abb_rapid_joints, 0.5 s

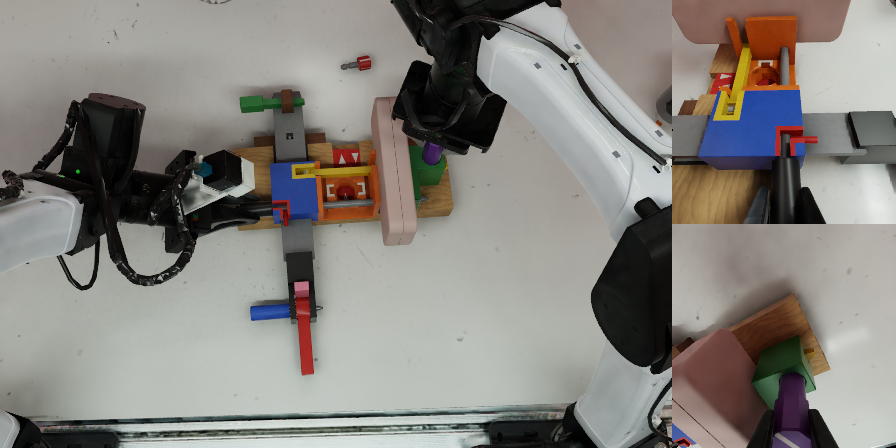R joints 26 111 97 -77 0 49, 327 -146 128, 0 -1 -100, -39 -92 1, 22. L joints -20 101 41 3 53 52, 276 63 53, 4 -87 -49, -100 -5 0, 16. Camera 0 0 854, 31 -5 -95, -3 -100 4
T_ROB_R: MoveAbsJ [26.0,110.8,97.1,-77.1,-0.3,48.8], vmax, fine, tool0;
T_ROB_R: g_MoveTo 21.7;
T_ROB_L: MoveAbsJ [-19.6,101.0,41.0,2.8,53.4,51.6], vmax, fine, tool0;
T_ROB_L: g_MoveTo 16.5;

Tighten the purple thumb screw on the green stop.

T_ROB_R: MoveAbsJ [25.9,111.1,97.0,-76.8,-0.4,58.3], vmax, fine, tool0;
T_ROB_R: g_MoveTo 0.0;
T_ROB_L: MoveAbsJ [-19.6,101.0,41.0,2.8,53.4,51.7], vmax, fine, tool0;
T_ROB_L: g_MoveTo 0.0;
